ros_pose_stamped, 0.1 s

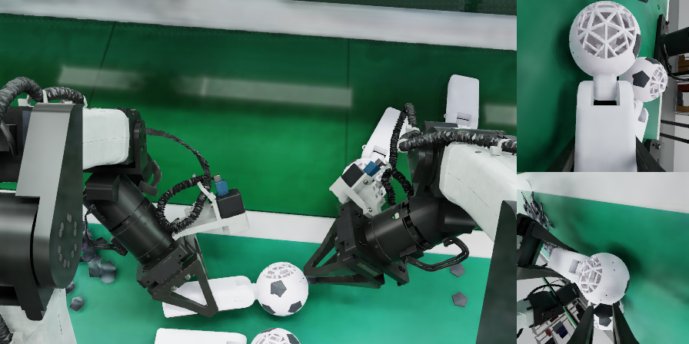R 234 -51 73, -19 71 -68, -4 -70 -71, 17. L 200 81 40, -43 -66 -62, -67 -23 70, 44. Camera -20 -5 709, 52 5 -85, 10 -100 0
right_pose: {position: {x: 0.2344, y: -0.0512, z: 0.0729}, orientation: {x: -0.917, y: -0.021, z: 0.096, w: 0.388}}
right_gripper: {position: 0.0173}
left_pose: {position: {x: 0.2004, y: 0.0805, z: 0.0400}, orientation: {x: 0.784, y: -0.443, z: -0.027, w: 0.435}}
left_gripper: {position: 0.0438}

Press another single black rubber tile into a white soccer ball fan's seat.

right_pose: {position: {x: 0.2340, y: -0.0449, z: 0.0667}, orientation: {x: -0.917, y: -0.022, z: 0.083, w: 0.389}}
right_gripper: {position: 0.0000}
left_pose: {position: {x: 0.2027, y: 0.0815, z: 0.0382}, orientation: {x: 0.787, y: -0.443, z: -0.027, w: 0.428}}
left_gripper: {position: 0.0000}
